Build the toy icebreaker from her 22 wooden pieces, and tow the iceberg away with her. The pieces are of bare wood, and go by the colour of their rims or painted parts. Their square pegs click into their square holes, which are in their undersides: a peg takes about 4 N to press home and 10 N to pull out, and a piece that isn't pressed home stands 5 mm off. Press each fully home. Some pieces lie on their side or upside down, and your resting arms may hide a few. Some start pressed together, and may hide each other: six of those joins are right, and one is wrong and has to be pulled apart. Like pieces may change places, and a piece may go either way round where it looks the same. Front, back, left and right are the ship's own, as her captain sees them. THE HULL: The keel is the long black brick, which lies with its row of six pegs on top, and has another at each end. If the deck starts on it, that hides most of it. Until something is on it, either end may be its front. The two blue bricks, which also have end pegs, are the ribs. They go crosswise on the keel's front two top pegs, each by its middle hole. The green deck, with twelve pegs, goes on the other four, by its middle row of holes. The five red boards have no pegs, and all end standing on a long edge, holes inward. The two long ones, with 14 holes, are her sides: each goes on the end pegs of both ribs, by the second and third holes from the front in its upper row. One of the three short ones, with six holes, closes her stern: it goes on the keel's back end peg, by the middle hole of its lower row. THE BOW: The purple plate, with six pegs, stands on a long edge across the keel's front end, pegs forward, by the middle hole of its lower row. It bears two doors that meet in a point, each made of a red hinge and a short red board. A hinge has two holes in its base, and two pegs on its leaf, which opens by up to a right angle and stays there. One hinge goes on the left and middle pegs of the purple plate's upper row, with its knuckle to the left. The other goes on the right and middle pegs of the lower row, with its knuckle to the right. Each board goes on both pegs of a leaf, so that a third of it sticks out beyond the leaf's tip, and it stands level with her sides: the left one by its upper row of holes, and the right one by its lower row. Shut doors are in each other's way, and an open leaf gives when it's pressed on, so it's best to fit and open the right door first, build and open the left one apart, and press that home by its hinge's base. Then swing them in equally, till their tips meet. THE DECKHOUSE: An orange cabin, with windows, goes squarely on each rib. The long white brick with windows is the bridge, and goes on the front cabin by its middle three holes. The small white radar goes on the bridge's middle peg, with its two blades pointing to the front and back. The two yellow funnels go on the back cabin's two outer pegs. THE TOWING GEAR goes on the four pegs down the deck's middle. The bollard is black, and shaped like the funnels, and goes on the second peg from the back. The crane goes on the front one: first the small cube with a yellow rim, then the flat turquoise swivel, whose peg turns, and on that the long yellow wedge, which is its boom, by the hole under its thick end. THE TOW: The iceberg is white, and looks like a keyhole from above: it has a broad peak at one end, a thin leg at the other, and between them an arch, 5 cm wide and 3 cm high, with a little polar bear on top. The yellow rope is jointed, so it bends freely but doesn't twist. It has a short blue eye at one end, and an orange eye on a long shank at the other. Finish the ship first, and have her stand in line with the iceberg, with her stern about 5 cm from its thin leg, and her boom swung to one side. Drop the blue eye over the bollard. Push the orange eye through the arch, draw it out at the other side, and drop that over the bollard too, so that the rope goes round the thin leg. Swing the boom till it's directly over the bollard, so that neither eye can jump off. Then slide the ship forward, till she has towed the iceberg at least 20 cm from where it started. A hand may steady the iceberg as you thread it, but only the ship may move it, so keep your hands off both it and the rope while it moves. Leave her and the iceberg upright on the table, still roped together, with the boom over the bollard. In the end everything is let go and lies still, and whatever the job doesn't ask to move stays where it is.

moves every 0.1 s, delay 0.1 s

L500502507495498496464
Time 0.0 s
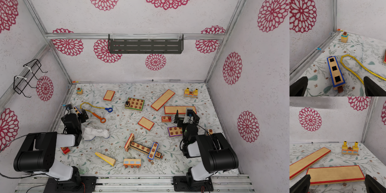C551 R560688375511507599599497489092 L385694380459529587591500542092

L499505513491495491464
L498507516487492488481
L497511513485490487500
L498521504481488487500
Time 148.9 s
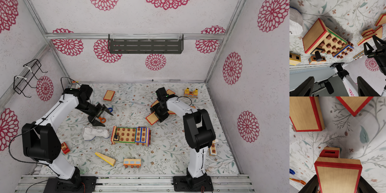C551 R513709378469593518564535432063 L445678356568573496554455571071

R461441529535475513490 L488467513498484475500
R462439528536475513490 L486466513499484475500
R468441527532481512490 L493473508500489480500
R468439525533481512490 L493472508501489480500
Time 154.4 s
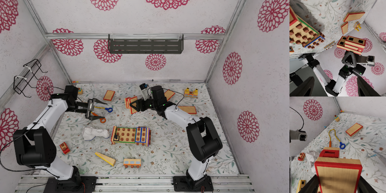C551 R479674381416539537552542574063 L443669364588546515515444582071

R488482480525484503490
R489482479525485503490
R488482479526485503490
R489482478526485503490
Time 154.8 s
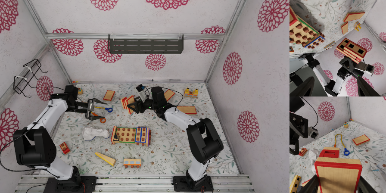C551 R477670378411531533542527587063 L443669364588546515515444582071

R490481478526486503490
R491482477526486503490
R492483476526487503490
R493483476526487503490
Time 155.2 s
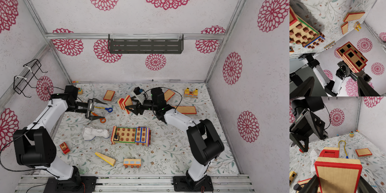C551 R473664373406520527528502596063 L443669364588546515515444582071

R494485475526488503490
R494485475526488503490
R495486474526488504490
R496486474526489504490
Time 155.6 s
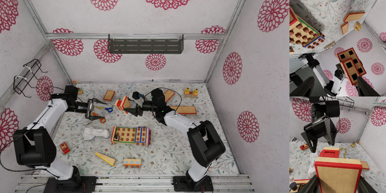C551 R471659368403512520517478596063 L443669364588546515515444582071

R497487474526489504490
R489499481526490504490
R481510488525490504490
R483516493518493503490
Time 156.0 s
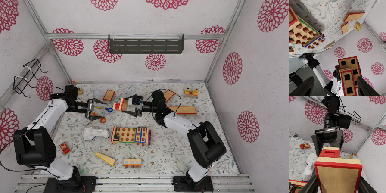C551 R469655363401504513510456589063 L443669364588546515515444582071

R485528500509496500490
R489526504505498500490
R489523505
R489523505
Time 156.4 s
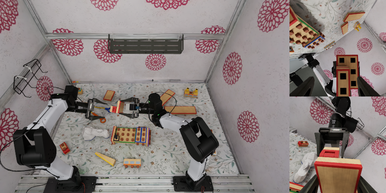C551 R464661363400501508506445583063 L443669364588546515515444582071

R490519504
R491514504
R492512504
R492513504
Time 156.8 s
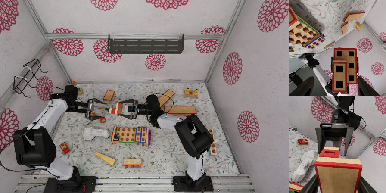C551 R462664364400500507506444583063 L443669364588546515515444582071

R493516503499500500490
R493517503
R494515502
R496512501
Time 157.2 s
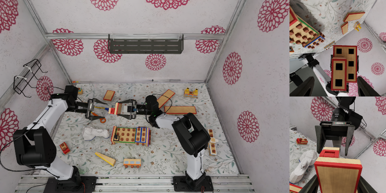C551 R460667365400500507506443582063 L443669364588546515515444582071

R497508501
R497508501
R497509500
R497510500497500498490
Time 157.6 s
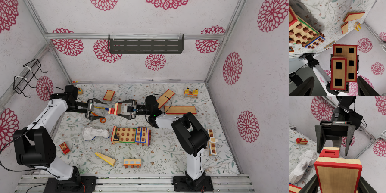C551 R460666365400499507506442582063 L443669364588546515515444582071

R498510500497501498490
R499508501497501499490
R500506501
R500505502
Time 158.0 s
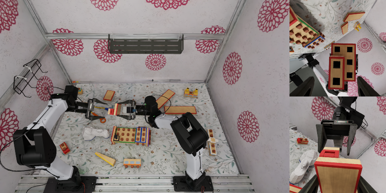C551 R460668365400500506505443582063 L443669364588546515515444582071

R500503501
hold
hold
hold
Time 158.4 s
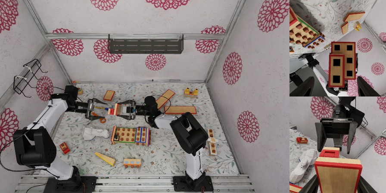C551 R459668366400500507506444583063 L443669364588546515515444582071

R501502499
hold
R501502499
hold
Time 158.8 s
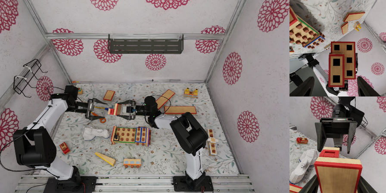C551 R460669365400500507506445583063 L443669364588546515515444582071

hold
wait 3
L506502501
L511503502
L511504502
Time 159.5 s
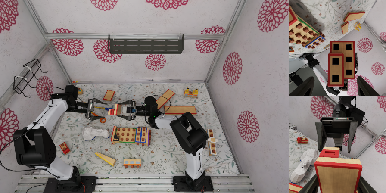C551 R460669365400500507506445583063 L445668363588546514516444581071

L509506502
L507507502499497500500
L507507502
L505504501
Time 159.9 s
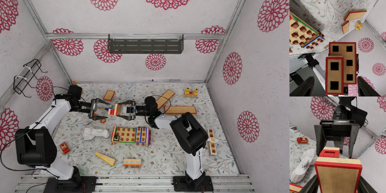C551 R460669365400500507506445583063 L448670364588546514516445582071

L505502501
L505502501
L507502500
L505501500
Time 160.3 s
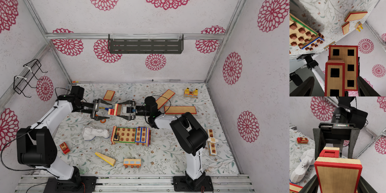C551 R460669365400500507506445583063 L450672365588546514515446583071

L503500500
hold
L500498499
L499498498
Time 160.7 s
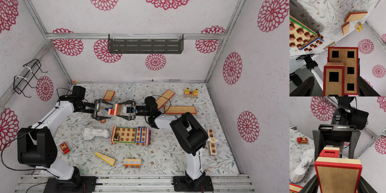C551 R460669365400500507506445583063 L451672365588546514515446583071

L499498497
L500498498
hold
hold
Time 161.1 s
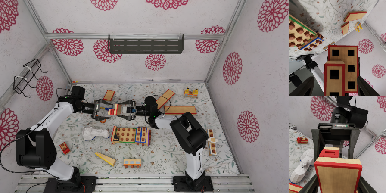C551 R460669365400500507506445583063 L451672365588546516514445582071

hold
L500501499500500501460
L500501499500500500460
L500501499500500500460
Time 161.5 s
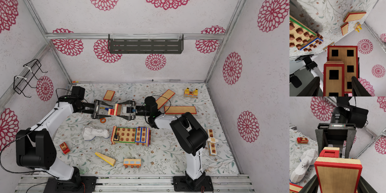C551 R460669365400500507506445583063 L451672365587546516514445582042

L500499500500500500468
L500499500500500500470
L500499500500500500470
L500499500500500500470
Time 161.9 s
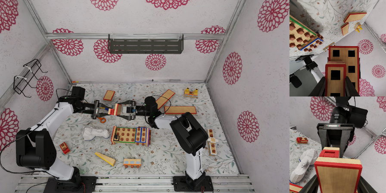C551 R460669365400500508506445583063 L451672365587546516514445582031

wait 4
R501498499499503494490 L498499500501496505490
R503497498498507489490 L497499500502492511490
R504496497497510484490 L495497500503489515490
R504496496497512482490 L494497500504488517490
R504500498496513480490 L493501501503487518490
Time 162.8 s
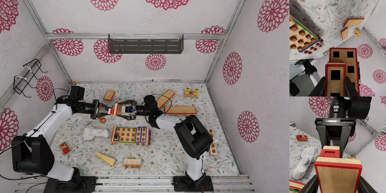C551 R461667365401508513506445583063 L450670364581554523514444582031

R503503499495514478490 L492504502502486519490
R503503499494514478490 L493504502502485519490
R503502498495515478490 L493503501502486519490
R504500497495515478490 L495501500502486519490
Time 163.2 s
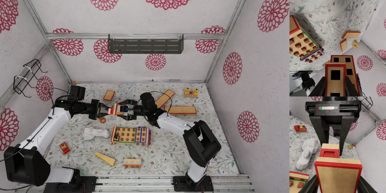C551 R461667364408529525507447585063 L448669363563568536513444582031

R504497497496515479490 L496499500503487518490
R505494498497514479490 L497495500503487518490
R505491498498514480490 L497492500504488517490
R505491498499510486490 L499492500503492512490
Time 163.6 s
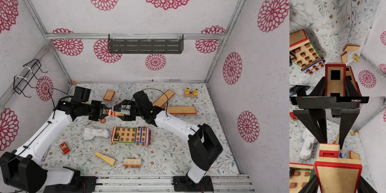C551 R462667363420549535508451587063 L446670363543578545513445582031

R504493498500507492490 L500494500502496507490
R503495499501503496490 L500497500501499503490
R502494499501502498490 L501496501
R502493500 L501495502
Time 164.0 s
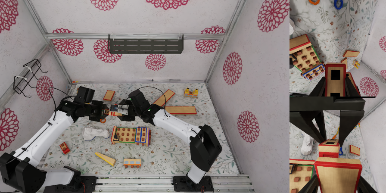C551 R462667362424554537508451587063 L446669362537580547514445583031

R502493500 L501495502
R502494500 L501496502
R502495500 L501497502
R502496500 L501498502
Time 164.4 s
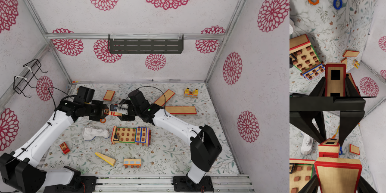C551 R462666362425555538508451587063 L446668362537580548514445582031

R501497500 L500499502
hold
hold
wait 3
R500499500500500500515
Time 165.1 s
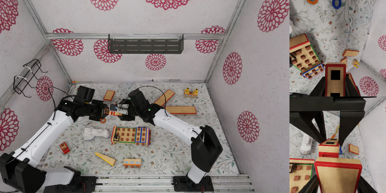C551 R463665362426554539509450586063 L446668362537580548514444582031

R500499500500500500515
R500499500500500500513
R499498500
R498498500
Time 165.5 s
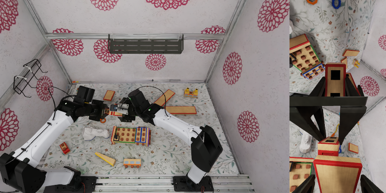C551 R463666363427555540508449586076 L446668362537580548515444581031

R498498500
R499499500
hold
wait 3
R506495498
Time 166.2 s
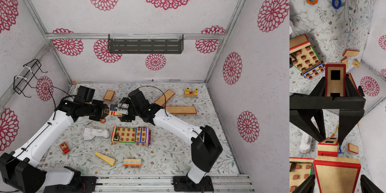C551 R463665363427555540508449586076 L446668362537580548515444582031

R514491497500501500500
R519487494
R521489491
R527502489495496492500
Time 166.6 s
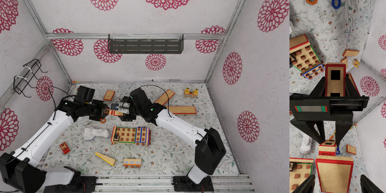C551 R466658361425551541510448585076 L446668363537580548515444581031

R530516486491492485500
R535521482487487481500
R538518476485484481500
R539516468482482482479
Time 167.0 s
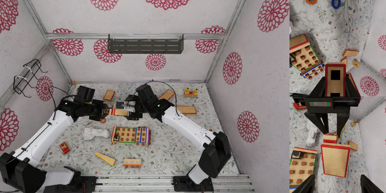C551 R475656359428561532499452588076 L446668363537580548515444581031

R540518462479482483479
R530521466481485486488
R529519463480485488500
R529516461479485489500
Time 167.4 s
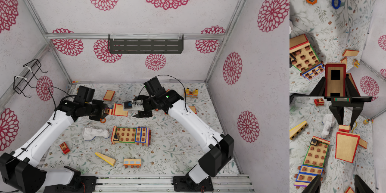C551 R484654352430570518485461591056 L446668363537580548515444581031

R525513466481488491500
R513520469483489493500 L499495486505504500490
R500530470484491494500 L499490472510508501490
R495532476486492494500 L498488468512509501490
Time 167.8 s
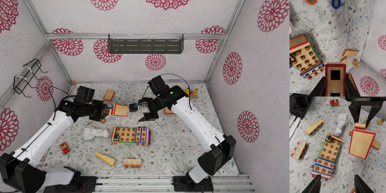C551 R489653345433574504475472593056 L446668361537579549515443581031

R496530482488495495500 L499483463516512501490
R498523487490496496500 L498485463518514502490
R500520491492497496500 L498493470514512502490
R500518492493497496500 L503496478516513503490
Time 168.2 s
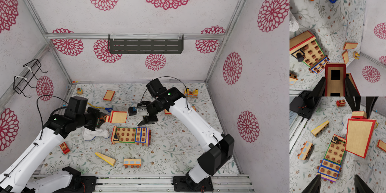C551 R488657342434575498472477593056 L445664348543570556524431568031

R500518492493497496500 L509500486518515503490
R500518492493498496500 L517505492521517504490
R500517493493498496500 L521502498524517503490
R501512495495498497500 L526497505527517501490
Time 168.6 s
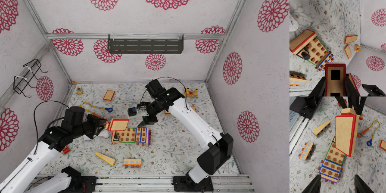C551 R488660341435576495470481594056 L449667343550564558535423554031

R501506497497499498500 L528495508529516500490
R501501498 L532494514528513499490
L534491518527511499490
L532488521525509498490
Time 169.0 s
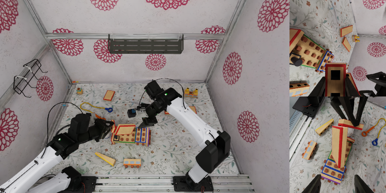C551 R488661340437577492469484594056 L458671343560552561542415531031

L524486520521506497490
L519488515518504497490
L517488510517504497490
L516488507516504497490
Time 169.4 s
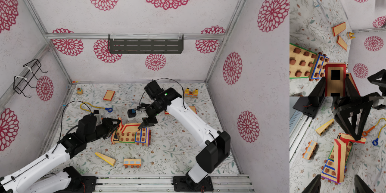C551 R488661340437577492469484594056 L465672347564544563543412518031

L514491507514503498490
L511491506512503498490
L510491505511502498490
L510492505511502498490
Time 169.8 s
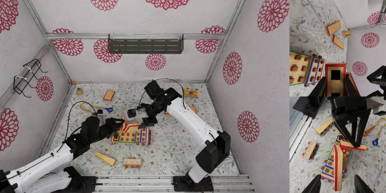C551 R488661340437577492469484594056 L468672348566540564543410511031

L510493504511503498490
L508494504509502499490
L505492503508501499490
L503490502507501498490
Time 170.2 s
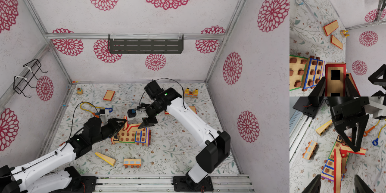C551 R488661340437577492469484594056 L471673349568536564543410505031

L501491502506500499490
L500493501505500499490
L500494501505500500490
L500495501504500500490
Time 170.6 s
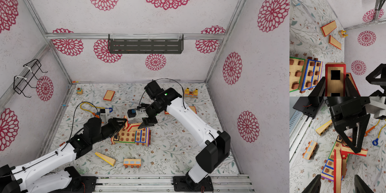C551 R488661340437577492469484594056 L472672349568534565542409503031

L500495500503500499490
L500496500
L500498499
L500498499
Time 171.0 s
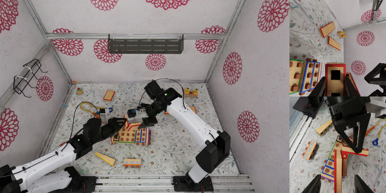C551 R488661340437577492469484594056 L472671350568532566542409501031

hold
hold
hold
hold
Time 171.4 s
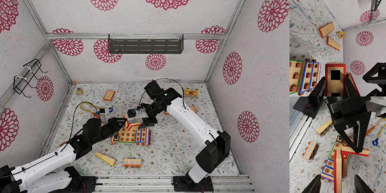C551 R488661340437577492469484594056 L472671350569531566541409500031

R495505500
R491510499
R489515499
R491517500
R493516502
R494514504
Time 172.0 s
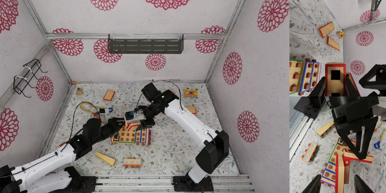C551 R485663338436576491467484593056 L472671350569531566541409500031

R494514504
R494515504
R494516503
R495516503499502498500
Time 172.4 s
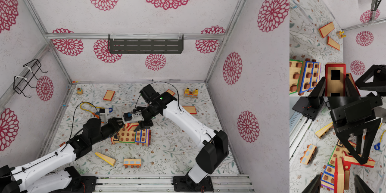C551 R483665338435576491467483593056 L472671350569531566541409500031

R498514504499502498500
R500512505499502498500
R500512505499502497500
R501512504499502497500
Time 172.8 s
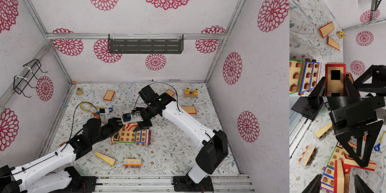C551 R482666338435576491467482593056 L472671350569531566541409500031

R501512504499502497500
R501510503499502498500
R501506502
R500503502
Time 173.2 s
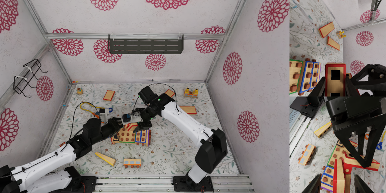C551 R482668339437577491467484593056 L472671350569531566541409500031

hold
hold
hold
R501500500500500500460
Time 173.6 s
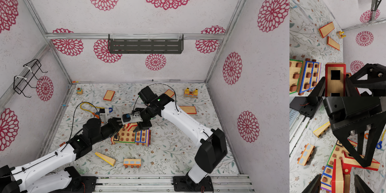C551 R482669339437577492468484593056 L472671350569531566541409500031

R501500500500500500460
R501500500500500500462
R501500500500500500483
R501499500500500500485
